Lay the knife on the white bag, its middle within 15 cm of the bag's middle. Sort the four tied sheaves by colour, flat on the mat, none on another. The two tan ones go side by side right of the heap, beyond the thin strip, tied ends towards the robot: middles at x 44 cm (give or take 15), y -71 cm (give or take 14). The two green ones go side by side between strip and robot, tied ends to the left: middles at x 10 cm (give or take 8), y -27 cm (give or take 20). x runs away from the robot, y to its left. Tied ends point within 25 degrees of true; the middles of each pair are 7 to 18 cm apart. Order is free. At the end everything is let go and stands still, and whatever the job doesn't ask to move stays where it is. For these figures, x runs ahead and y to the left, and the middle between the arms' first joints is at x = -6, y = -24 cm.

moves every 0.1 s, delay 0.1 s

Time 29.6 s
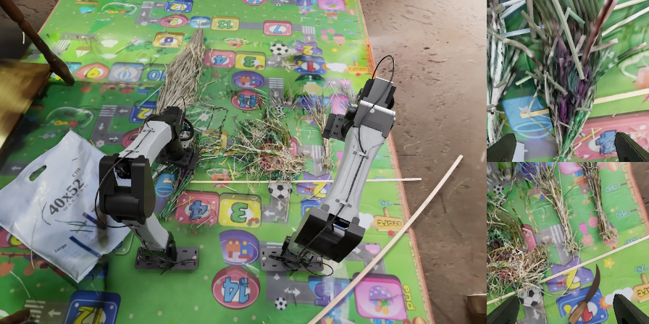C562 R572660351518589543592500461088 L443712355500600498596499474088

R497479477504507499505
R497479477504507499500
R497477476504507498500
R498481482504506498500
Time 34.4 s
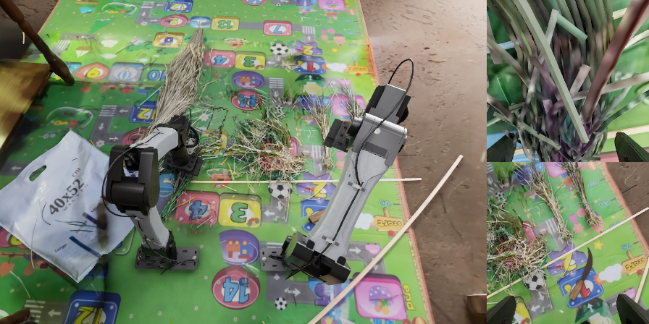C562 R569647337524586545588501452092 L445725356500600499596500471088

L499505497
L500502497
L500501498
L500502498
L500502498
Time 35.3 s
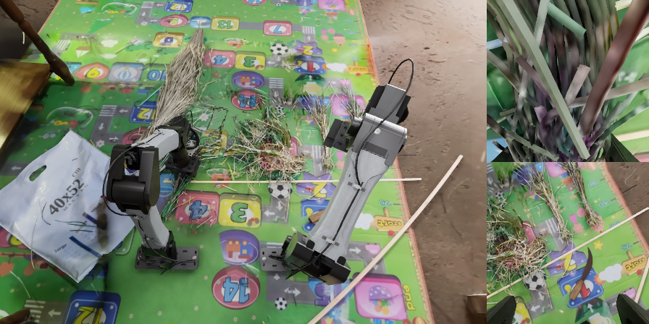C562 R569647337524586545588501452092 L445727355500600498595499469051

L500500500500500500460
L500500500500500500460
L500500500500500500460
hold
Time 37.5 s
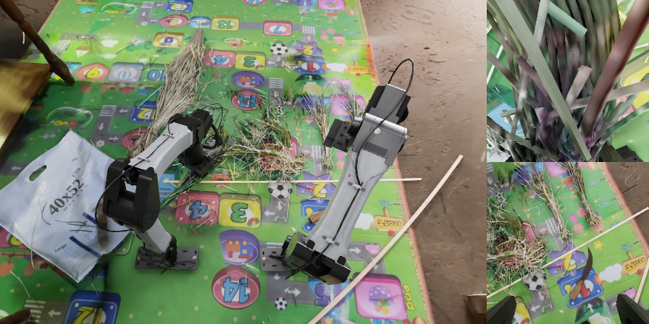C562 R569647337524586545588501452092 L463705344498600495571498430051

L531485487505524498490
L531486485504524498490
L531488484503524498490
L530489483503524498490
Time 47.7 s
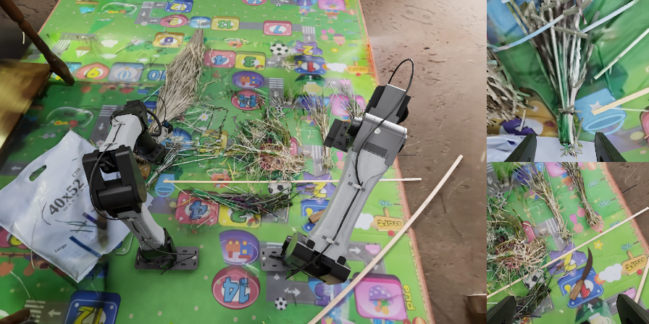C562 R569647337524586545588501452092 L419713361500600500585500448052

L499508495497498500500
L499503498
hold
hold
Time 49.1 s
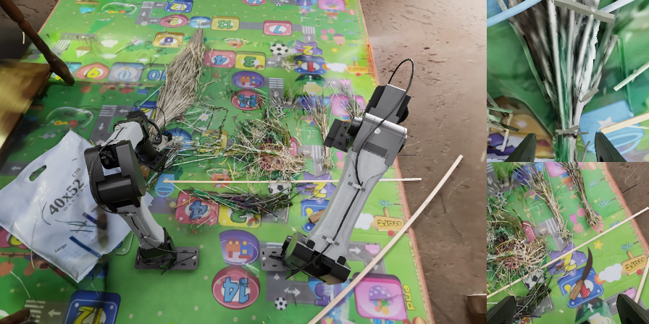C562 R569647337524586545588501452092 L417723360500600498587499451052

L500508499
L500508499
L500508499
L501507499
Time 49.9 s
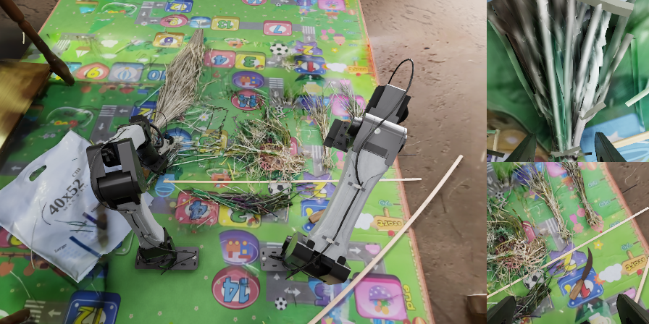C562 R569647337524586545588501452092 L417727359500600498587499451052

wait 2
L500500500500501500460
L500500500500500500460
L500500500500500500469
L500500500500500500481
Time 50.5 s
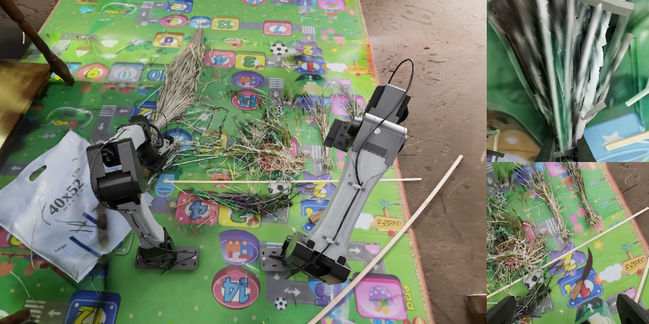C562 R569647337524586545588501452092 L417727359500600498587499451019

L500500500500500500482
L500500500500500500482
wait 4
L500488504
L499476507
L500463507
L500453510505500501490
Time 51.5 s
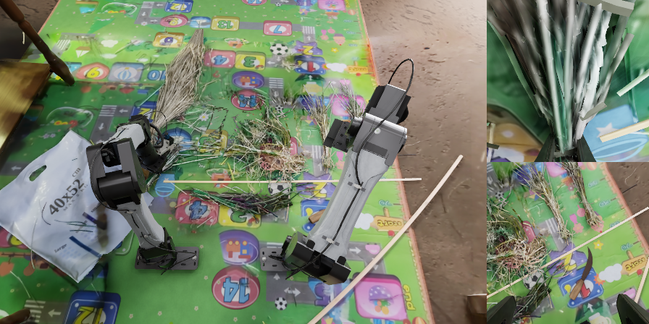C562 R569647337524586545588501452092 L417724358501600493587495451019

L508451502506503502490
L515450498508506502490
L522457492509511502490
L529466486507517501490
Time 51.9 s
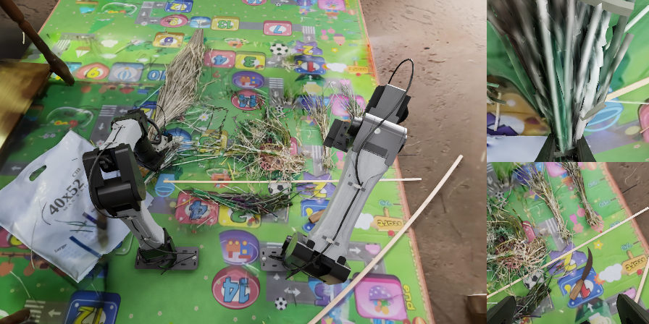C562 R569647337524586545588501452092 L420713355501600495585497448019

L533478476504520501490
L534485472502521500490
L535488471502522500490
L534489472502522500490
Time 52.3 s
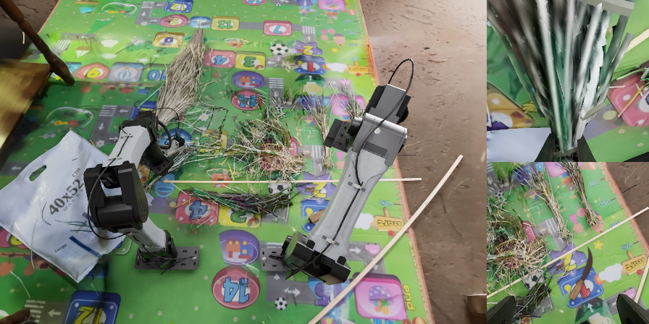C562 R569647337524586545588501452092 L431710346500600497573498431019

L534491471502522500490
L534492471502522500490
L534492470502522500490
L533493470502521500490
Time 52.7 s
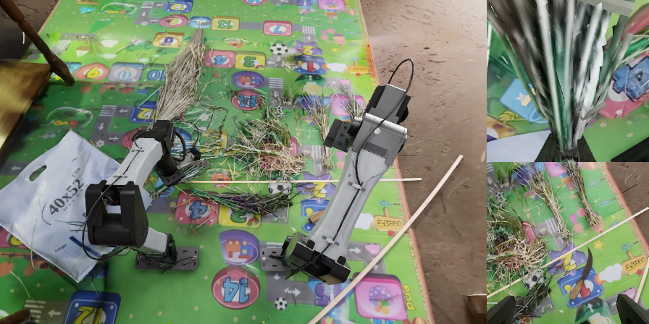C562 R569647337524586545588501452092 L442709337500600497554498416019

L533493470502521500490
L532494470502520500490
L532494470502520500490
L531494470502519499490
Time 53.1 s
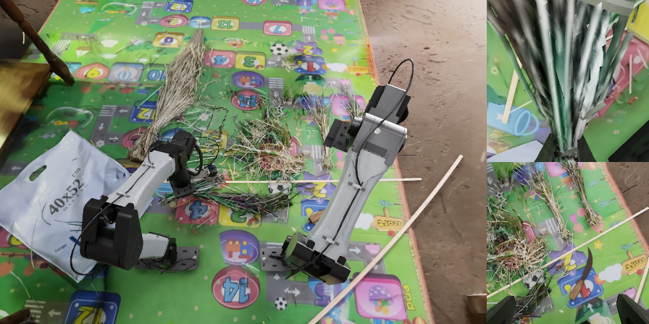C562 R569647337524586545588501452092 L453708327499600498532498405019

L531495469501519499490
L531495469501518499490
L531498469501517499490
L531501469501516499490
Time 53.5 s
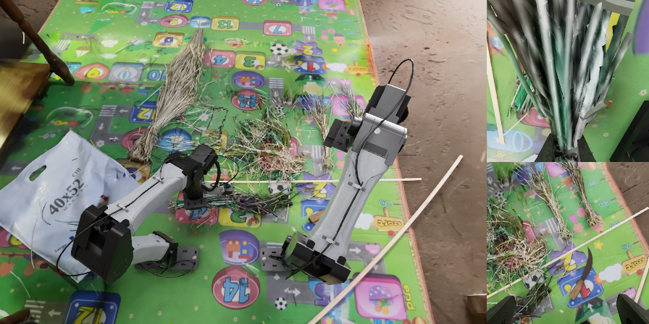C562 R569647337524586545588501452092 L463708318499600498507498400019

L528509471501514499490
L525516474501513499490
L518523481501508499490
L511525486500504500490
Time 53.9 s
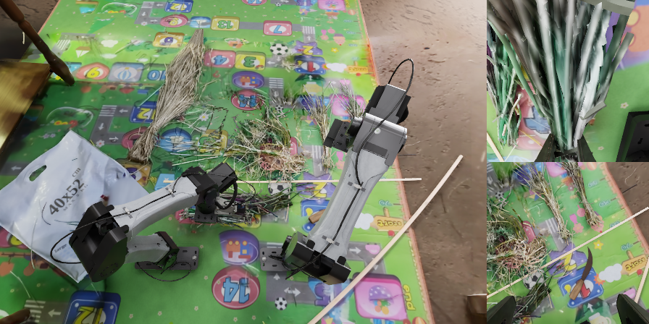C562 R569647337524586545588501452092 L472714309499600500488499401019

L506523490
L504513493
L503510495
L503510497
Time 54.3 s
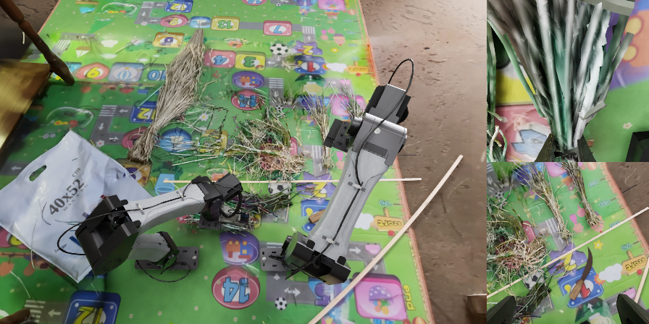C562 R569647337524586545588501452092 L473721308498600499487499401019

L501511497
L501509496
L502508497
L502507497
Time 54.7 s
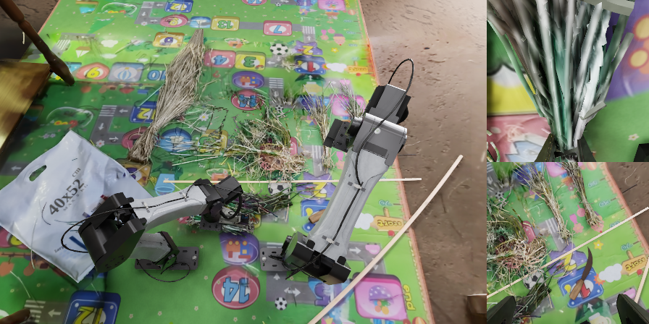C562 R569647337524586545588501452092 L473724307498600499488499401019

L502507497
L502507497
L502504497
L501501497
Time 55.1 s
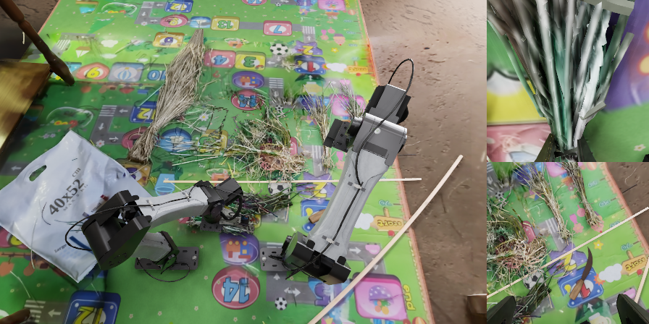C562 R569647337524586545588501452092 L473727307498600499488498401019

L502499498
L503499498
L503499498
L503499498
L502499499500500500532
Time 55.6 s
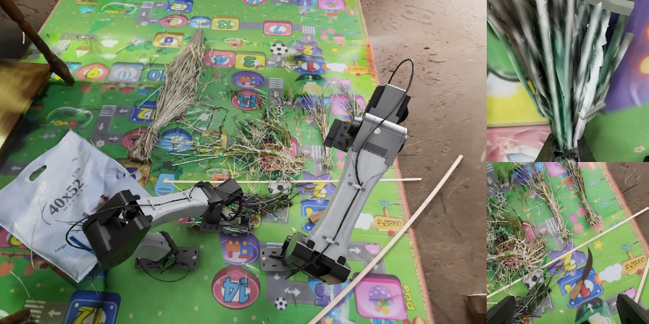C562 R569647337524586545588501452092 L473727307498600499488498401019

L501499499500500500532
L501499500500500499522
hold
hold
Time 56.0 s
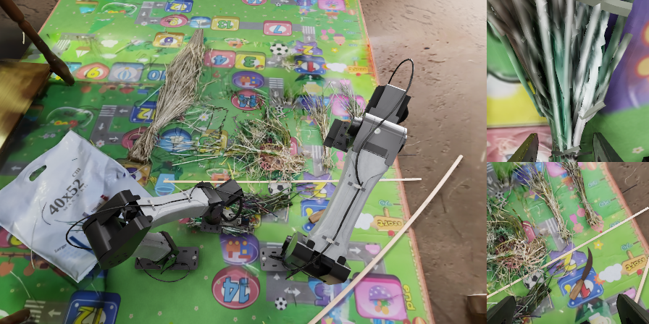C562 R569647337524586545588501452092 L473727307498600499488498401049

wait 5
L504487502
L507475504
L509462505
L513454508503500496500
L521455507503498495500
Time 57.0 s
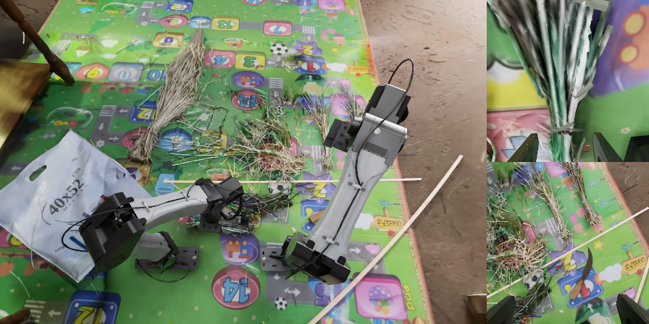C562 R569647337524586545588501452092 L472719306496600497488497401049

L529459506503496494500
L539467505502493493500
L543475504500490493500
L545483503499488494500
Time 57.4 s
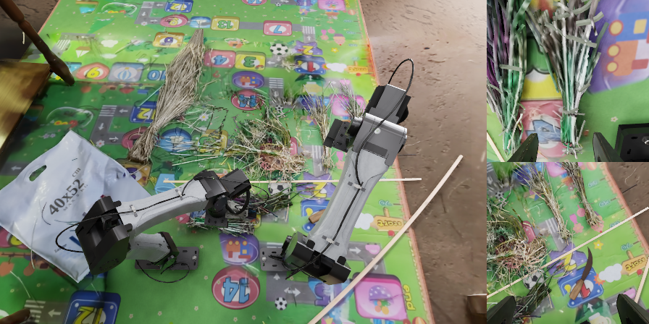C562 R569647337524586545588501452092 L482708308503600500491501400049

L545487502499487495500
L546490502499486495500
L549492503499486494500
L550493504500486493500
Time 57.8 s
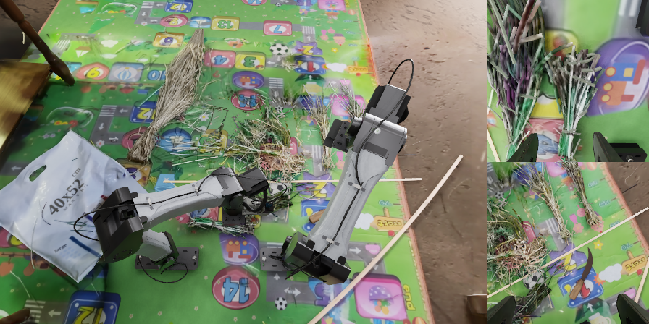C562 R569647337524586545588501452092 L495706308506600500502500400049

L550494504500486493500
L550495504500486493500
L551496504500486494500
L550496504500487494500
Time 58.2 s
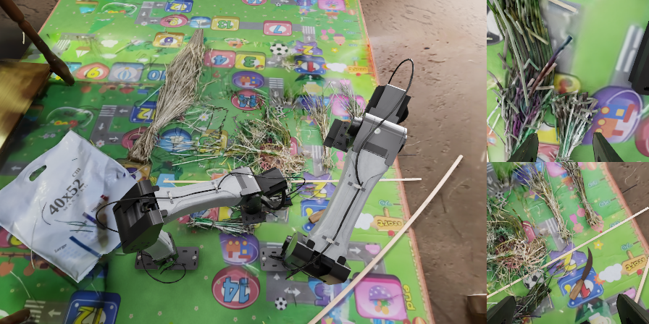C562 R569647337524586545588501452092 L510706309512599502514500401049

L550496504501487494500
L550496505502487494500
L550496505502487494500
L549497507503486494500
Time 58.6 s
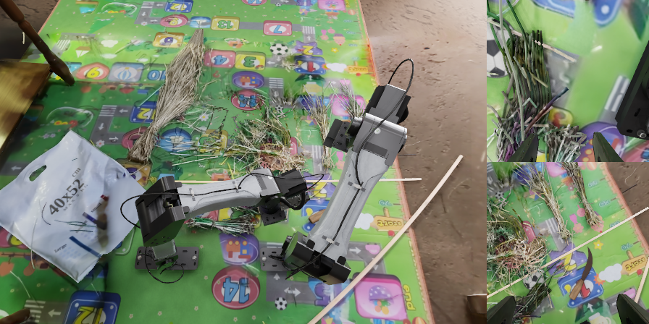C562 R569647337524586545588501452092 L525706309518598503525498403049

L549497507503486494500
L549498508504486495500
L549498508504486495500
L549500508504486495500
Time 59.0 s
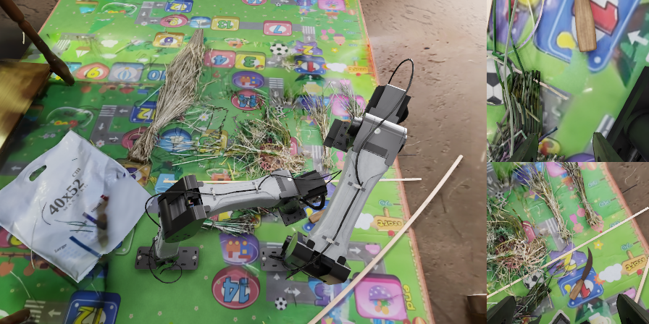C562 R569647337524586545588501452092 L539706310523597507536498407049

L548501508505486495500
L533501507504490496500
L529504507504491497500
L529505507504492498500
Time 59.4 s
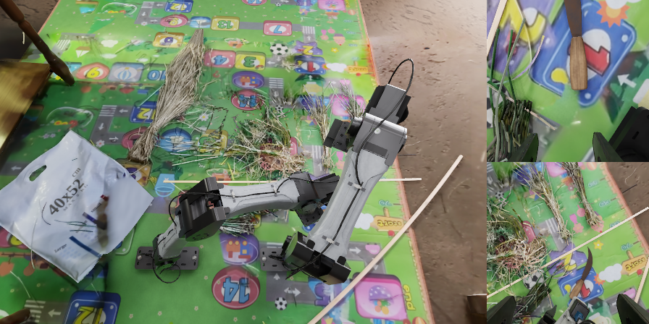C562 R569647337524586545588501452092 L550707311526596511545498411049

L531506507504493498500
L522506504503495499500
L515509504503496500500
L512509504503497500500
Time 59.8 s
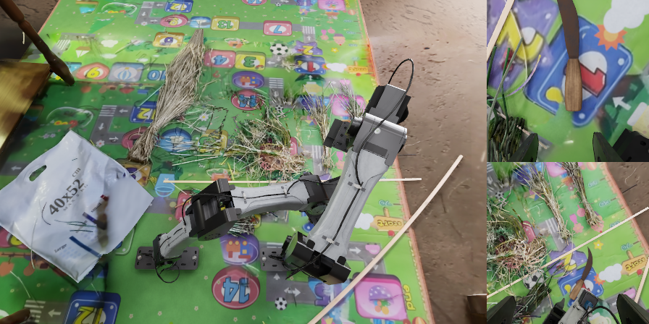C562 R569647337524586545588501452092 L557709311527595513549498413049

L511511504503498500500
L512511503503498499500
L511510503503498499500
L509511503503498500500
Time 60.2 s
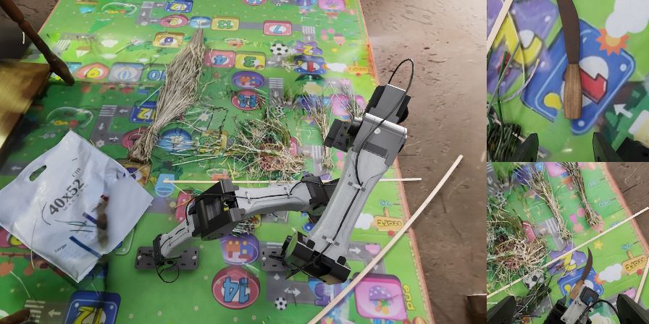C562 R569647337524586545588501452092 L559711312528595514550498413049

L508514502503499501500
L507514502503499502500
L505512502503499502500
L505509502
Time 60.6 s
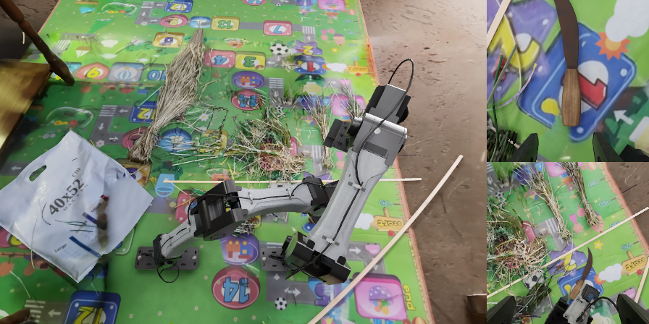C562 R569647337524586545588501452092 L559713312528595514550498414049

L505506502
L505505502
L505506502
L505506502
L505504502
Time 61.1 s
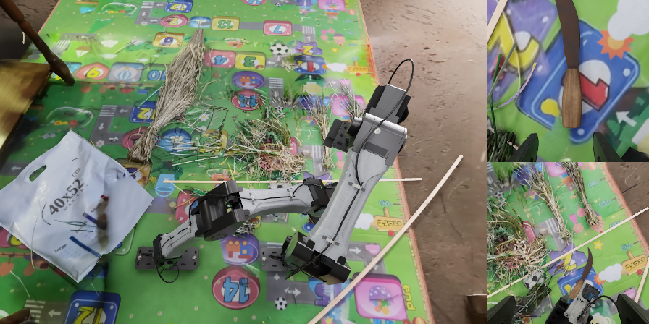C562 R569647337524586545588501452092 L560715312527595515551500414049

L504499502
L503496502
L502497501
hold
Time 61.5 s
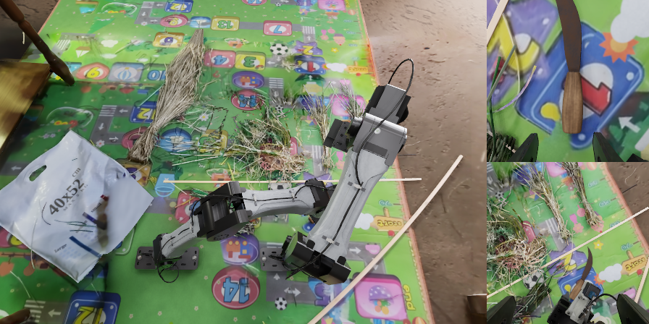C562 R569647337524586545588501452092 L560715312527595517551501414049

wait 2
L506509500
L510516499499502500500
L511522498
L505519498
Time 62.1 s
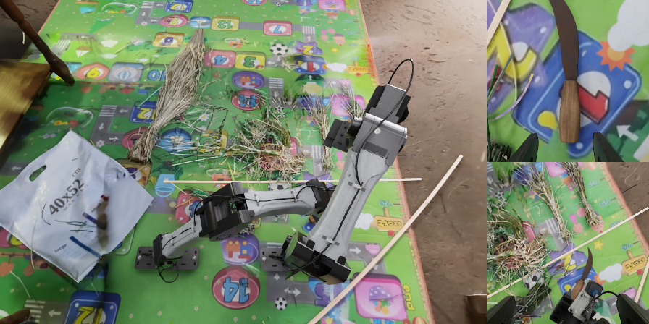C562 R569647337524586545588501452092 L563718313528594517551501414049

L504516498
L504512500
L504512500
L502513500
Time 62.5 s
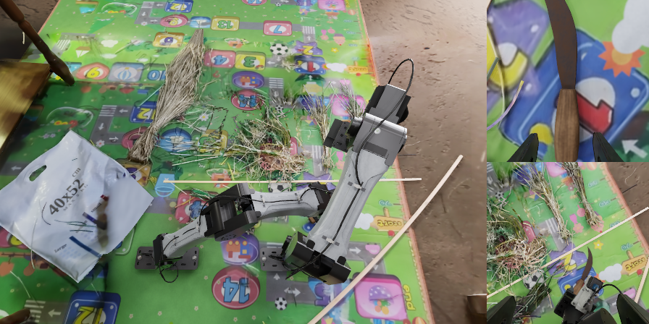C562 R569647337524586545588501452092 L565722313528595517551501414049

L502513500
L502511500
L502511501
L501510501
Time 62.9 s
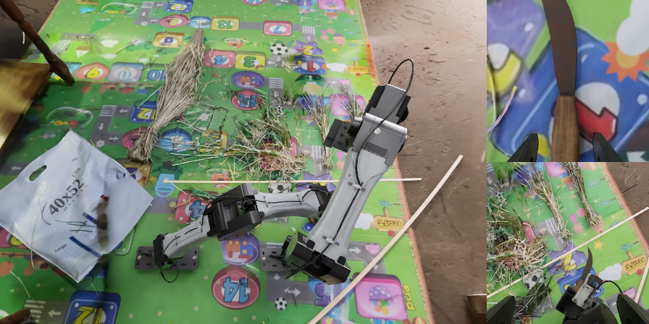C562 R569647337524586545588501452092 L566725313527595517551501414049

L500508500
L499506500
L499504500
L499504500
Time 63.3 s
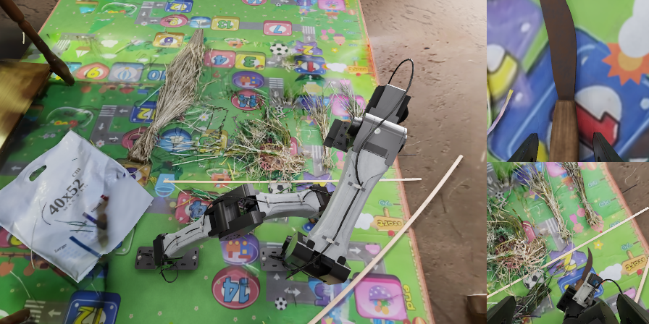C562 R569647337524586545588501452092 L566726313527595517551501414049

L499504500
L499504500
L499502500499501500460
L500501500500501500460
L499501500500501500472
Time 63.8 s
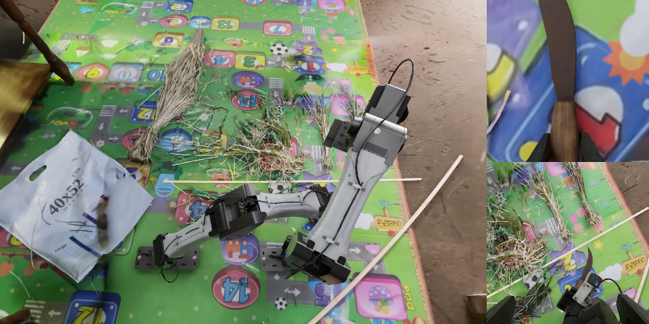C562 R569647337524586545588501452092 L566727313527595517550501414023

L499501500500501500478
L498501500500501500478
L498501500500500500478
L497501500
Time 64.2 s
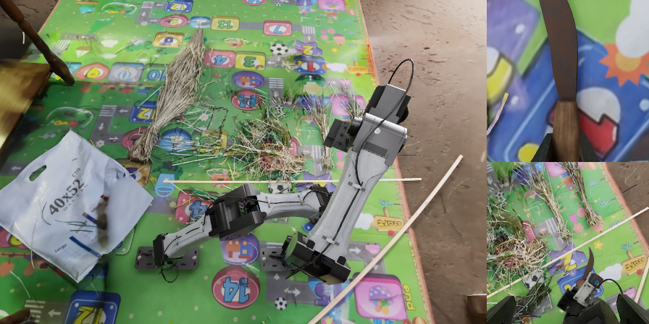C562 R569647337524586545588501452092 L567727313528594517549500413023

L497502499
L497502499
L497501500
L497500500
L497501500
L497501499
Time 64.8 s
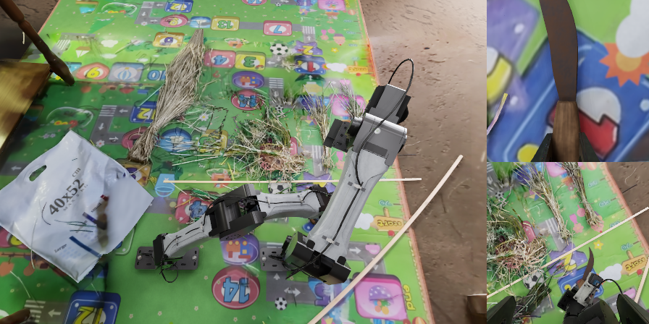C562 R569647337524586545588501452092 L567727313528594517549500413023

L498500499
L498500499
L498501500
L498500500
L498500499
L498500499
L498500500
L498500500
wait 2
L502488500
L505476501
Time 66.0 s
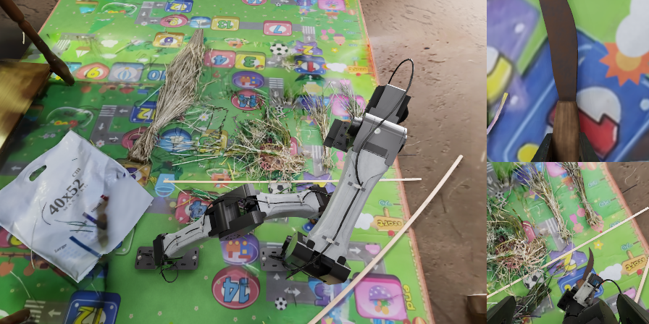C562 R569647337524586545588501452092 L566727313528595516549501413023

L501458502
L503442504501500495490
L496439508502499492490
L493436513503498488490
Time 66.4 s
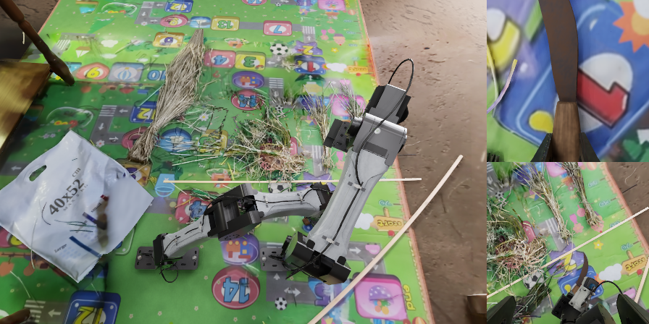C562 R569647337524586545588501452092 L559722311517598514549504413023

L487441516503497488490
L478457519503495490490
L473471519503494493490
L470478517502493494490
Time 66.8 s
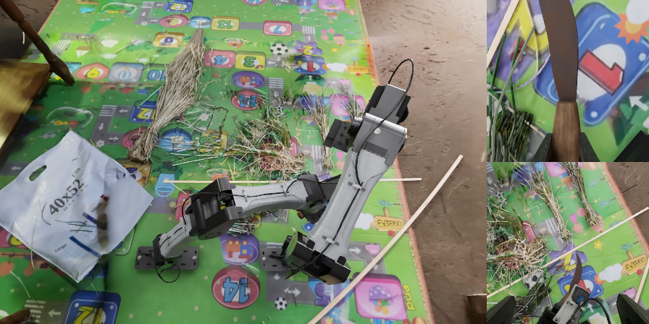C562 R569647337524586545588501452092 L549711314521596515553502415023

L471479518502491494490
L471478520503489493490
L473478521503488492490
L472480521504487493490
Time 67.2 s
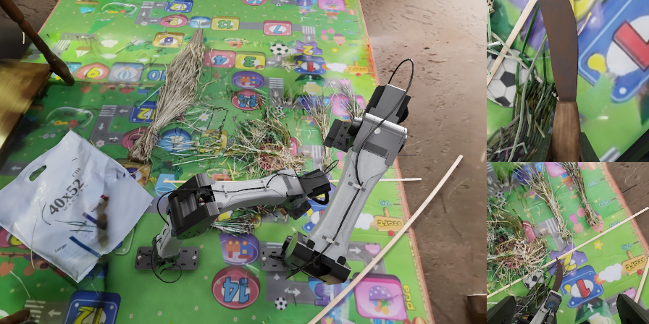C562 R569647337524586545588501452092 L535710318519597516560502420023

L470481522504486493490
L470482522505486494490
L470482523505486494490
L470483524505486494490
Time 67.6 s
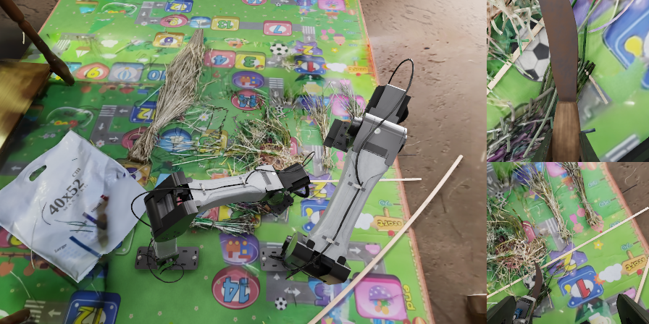C562 R569647337524586545588501452092 L522709322517597519570501428023

L470484524505486494490
L469484524506486495490
L469485524506486495490
L470485524506487495490
